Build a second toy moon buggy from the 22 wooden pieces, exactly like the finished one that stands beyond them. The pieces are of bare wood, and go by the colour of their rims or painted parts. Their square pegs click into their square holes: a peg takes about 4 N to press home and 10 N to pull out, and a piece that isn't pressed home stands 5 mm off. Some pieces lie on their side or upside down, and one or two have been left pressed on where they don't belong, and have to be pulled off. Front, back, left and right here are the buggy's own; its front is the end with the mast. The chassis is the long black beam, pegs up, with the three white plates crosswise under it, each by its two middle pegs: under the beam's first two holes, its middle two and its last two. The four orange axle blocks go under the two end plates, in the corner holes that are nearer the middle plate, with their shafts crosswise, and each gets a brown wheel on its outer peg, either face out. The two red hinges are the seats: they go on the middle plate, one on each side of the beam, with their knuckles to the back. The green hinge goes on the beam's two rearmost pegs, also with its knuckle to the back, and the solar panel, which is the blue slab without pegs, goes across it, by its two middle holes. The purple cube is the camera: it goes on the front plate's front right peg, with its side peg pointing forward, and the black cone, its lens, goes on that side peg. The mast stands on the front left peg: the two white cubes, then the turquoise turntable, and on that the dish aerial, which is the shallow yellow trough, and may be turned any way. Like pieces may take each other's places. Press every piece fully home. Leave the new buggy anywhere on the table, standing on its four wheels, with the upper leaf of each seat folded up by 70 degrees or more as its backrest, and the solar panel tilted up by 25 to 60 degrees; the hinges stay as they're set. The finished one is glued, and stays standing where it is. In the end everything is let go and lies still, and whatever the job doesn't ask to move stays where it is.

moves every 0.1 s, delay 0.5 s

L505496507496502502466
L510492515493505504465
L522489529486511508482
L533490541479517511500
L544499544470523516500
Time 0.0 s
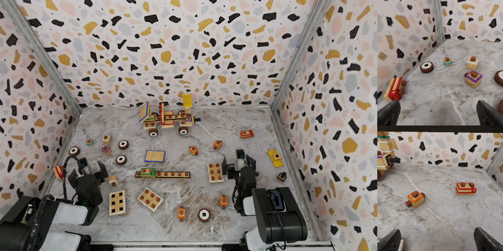C550 R543703375497525597600492505093 L380698363451519585587513547094

L550507541463527519500
L553516532458530522500
L554521524456532523500
L554521512457533522500
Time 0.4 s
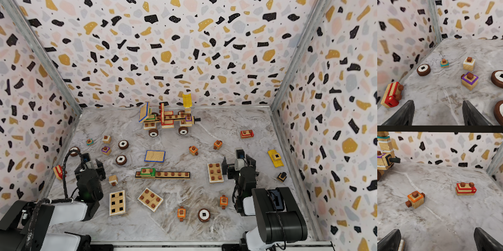C550 R543703375497525597600492505093 L385695370456524586589521540059

L554520504457534521500
L552517494458536520500
L550514488459537519500
L547512476460537518500
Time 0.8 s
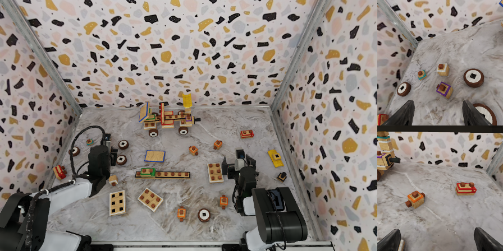C550 R543703375497525597600492505093 L401692385473545585589544504059

L546510469460538517500
L543507458459539515500
L539504452459539513500
L533502442459538512500
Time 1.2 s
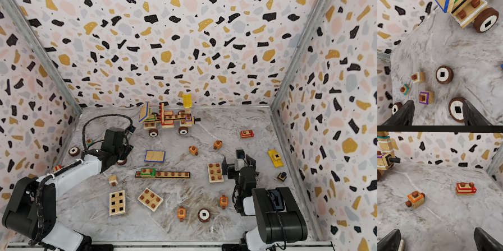C550 R543703375497525597600492505093 L418693390489570570573554457059

L530500435459538511500
L522504436462533509500
L515507440466529507500
L504522454475519505500
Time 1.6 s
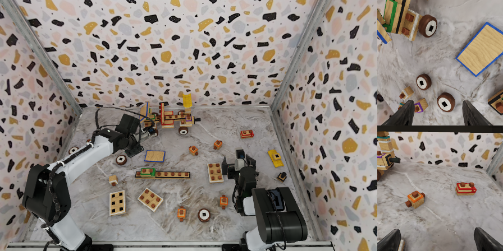C550 R543703375497525597600492505093 L433692385499589545542541419059

L499534467483511503500
L497535479489505502500
L498531486493503501500
L502516494496502499500
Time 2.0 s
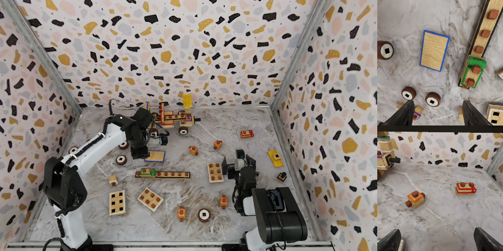C550 R543703375497525597600492505093 L444691372502599515508515401059

L502509496497502499500
L501505495497501499500
L500505493496501500500
L500505492495501500500
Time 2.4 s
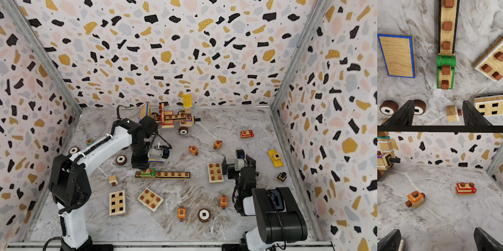C550 R543703375497525597600492505093 L443700365499600503500503400059

L499505491495501500500
L499504492496501501500
L499504493496500501500
L498503495497500501500
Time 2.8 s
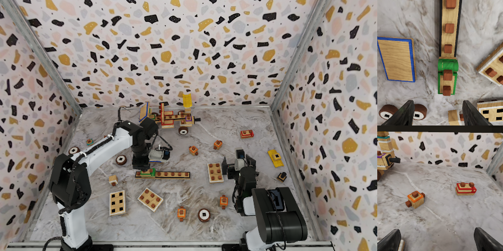C550 R543703375497525597600492505093 L443701366500600504499504400059

L498502496
L499500498
hold
hold
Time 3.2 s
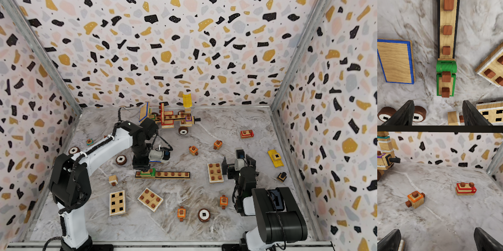C550 R543703375497525597600492505093 L444702365501600502499502400059

hold
hold
L501507500
L502515499500501500500
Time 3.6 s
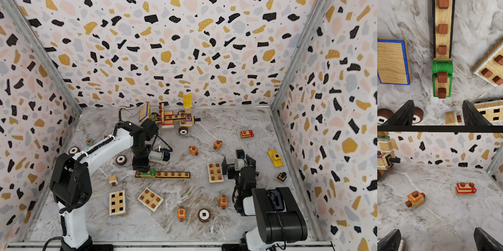C550 R543703375497525597600492505093 L443702364500600500499500400059

L502524500
L504528502
L505527504502501498500
L506524506503501498500
L506517507504501498500
